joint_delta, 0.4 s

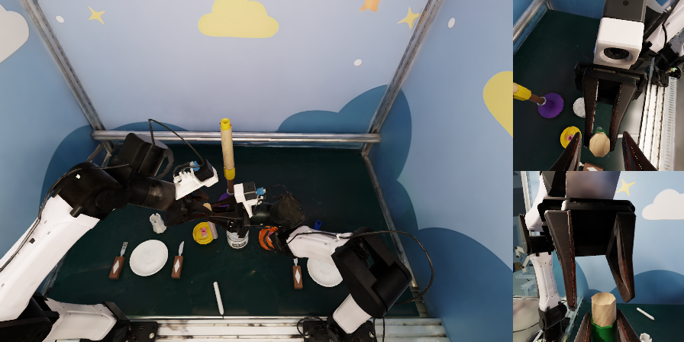R joints 39 91 42 76 -55 21, 211 45 321, -12 96 26, 99 12 1, 22. L joints -36 78 99 -69 26 27, 208 51 357, 21 -70 -68, -96 -28 -1, 42. Camera -125 -53 885, 64 -2 -77, -1 -100 2

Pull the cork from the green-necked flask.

R500500500499500500490 L500502491505496498499
